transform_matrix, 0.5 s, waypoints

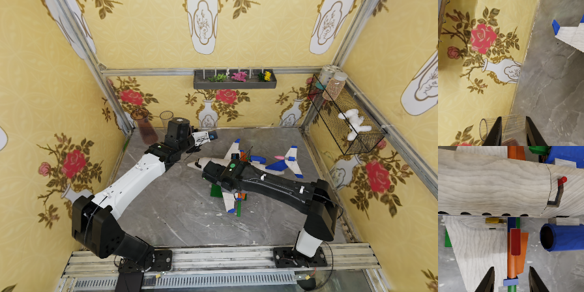R 248 -68 173, 46 -24 -86, -15 -97 19, 35. L 419 92 296, 81 -36 -47, -57 -24 -79, 24. Camera -109 17 849, 64 -1 -77, -2 -100 0
right matrix: 0.875 -0.152 0.460 0.248 -0.044 -0.971 -0.237 -0.068 0.483 0.187 -0.856 0.173; gripper: 0.035
left matrix: -0.165 -0.568 0.806 0.419 -0.903 -0.241 -0.355 0.092 0.396 -0.787 -0.473 0.296; gripper: 0.024

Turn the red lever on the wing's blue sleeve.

right matrix: 0.874 -0.154 0.462 0.247 -0.038 -0.968 -0.249 -0.072 0.485 0.200 -0.851 0.174; gripper: 0.036
left matrix: -0.166 -0.568 0.806 0.419 -0.903 -0.240 -0.355 0.092 0.395 -0.787 -0.473 0.296; gripper: 0.025
